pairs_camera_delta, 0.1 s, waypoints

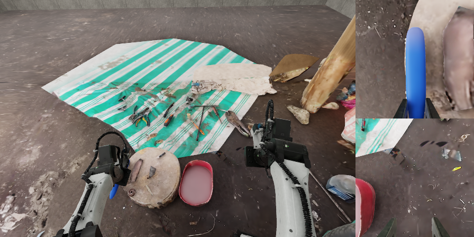R 282 149 639, 5 27 96, 100 3 -6, 40. L -252 252 752, -9 32 94, 96 28 0, 20. Camera 813, -3 -68 -73

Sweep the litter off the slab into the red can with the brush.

R: position x=-1 y=+0 z=+0 rotation rx=-0.2 ry=+0.1 rz=+0.2 grip=-1 | L: position x=+18 y=+23 z=-7 rotation rx=-7.1 ry=-3.4 rz=-2.1 grip=-20
